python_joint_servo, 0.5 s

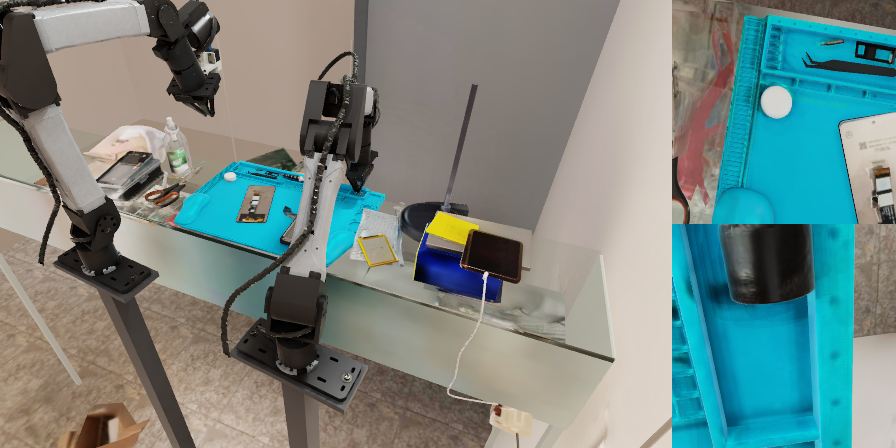R joints 15 141 122 -63 0 -75, 493 -102 28, 13 4 -99, 99 0 13, 3. L joints -7 85 83 -65 -9 -20, 342 213 223, 42 11 -90, 25 -97 0, 13. Camera -332 -470 591, 71 37 -60, 47 -88 1
right.servo_j([0.254, 2.461, 2.123, -1.094, -0.005, -1.317])
right.gripper.move(0.003)
left.servo_j([-0.125, 1.479, 1.457, -1.126, -0.162, -0.351])
left.gripper.move(0.013)

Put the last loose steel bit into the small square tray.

right.servo_j([0.254, 2.463, 2.119, -1.089, -0.005, -1.317])
right.gripper.move(0.018)
left.gripper.move(0.014)
